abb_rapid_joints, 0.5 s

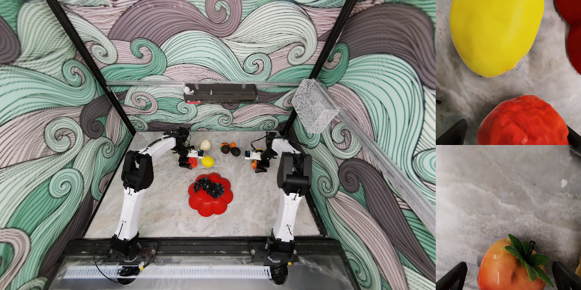R joints -6 128 97 -57 -17 -86, 437 -303 27, 8 28 -96, 98 -18 3, 93. L joints -17 139 117 -60 19 78, 459 98 33, 3 -35 -94, -99 12 -7, 93. Camera -58 -62 799, 65 0 -76, 0 -100 0
T_ROB_R: MoveAbsJ [-6.0,127.9,97.2,-57.0,-16.8,-85.6], vmax, fine, tool0;
T_ROB_R: g_MoveTo 92.9;
T_ROB_L: MoveAbsJ [-17.3,138.9,116.7,-60.1,18.7,78.2], vmax, fine, tool0;
T_ROB_L: g_MoveTo 92.9;

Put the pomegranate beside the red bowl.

T_ROB_R: MoveAbsJ [-6.2,127.5,96.9,-56.6,-16.8,-86.3], vmax, fine, tool0;
T_ROB_R: g_MoveTo 82.1;
T_ROB_L: MoveAbsJ [-16.8,138.3,117.6,-61.6,18.7,78.5], vmax, fine, tool0;
T_ROB_L: g_MoveTo 93.8;
